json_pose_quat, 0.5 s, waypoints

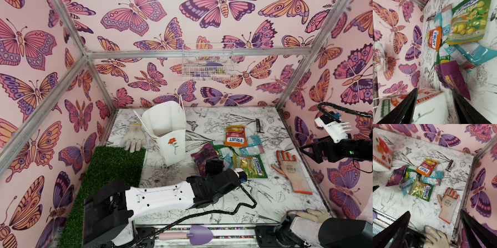R 246 -386 303, 59 25 -77, 37 -93 -2, 94. L 238 -57 167, 79 -30 -53, -58 -10 -81, 63. Camera -52 69 798, 64 0 -77, -1 -100 -1
{"right": {"position": [0.246, -0.386, 0.303], "rotation": [0.071, -0.925, -0.174, -0.332], "gripper": 0.094}, "left": {"position": [0.238, -0.057, 0.167], "rotation": [0.214, -0.600, 0.636, -0.436], "gripper": 0.063}}

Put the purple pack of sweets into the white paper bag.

{"right": {"rotation": [0.071, -0.925, -0.173, -0.331]}, "left": {"position": [0.229, -0.019, 0.084], "rotation": [0.229, -0.597, 0.597, -0.484], "gripper": 0.087}}
